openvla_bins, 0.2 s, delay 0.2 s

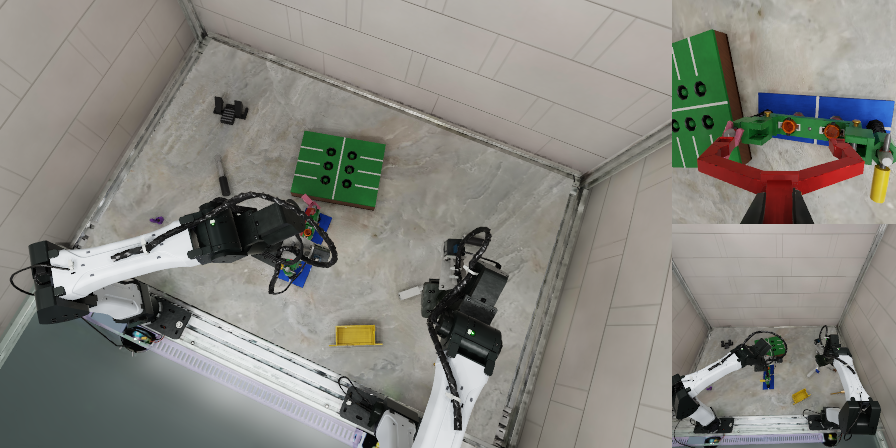R 212 129 820, 3 -17 98, -100 -6 2, 30. L -87 25 829, 38 1 93, -34 93 12, 15. Camera 1012, 0 -26 -97

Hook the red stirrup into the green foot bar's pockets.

128 128 128 128 128 128 81 126 131 134 127 125 129 0
